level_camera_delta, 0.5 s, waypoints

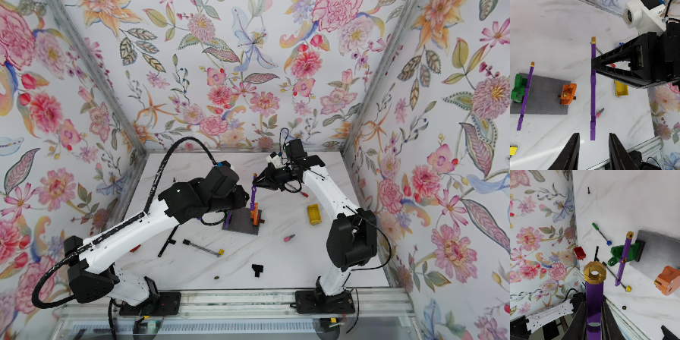R 8 652 473, -83 55 9, 55 83 -2, 14. L -41 602 379, 46 71 53, 86 -50 -9, 29. Camera 901, 0 77 64, 100 0 0

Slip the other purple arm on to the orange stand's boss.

R490481500505496507486 L499499499500500500501
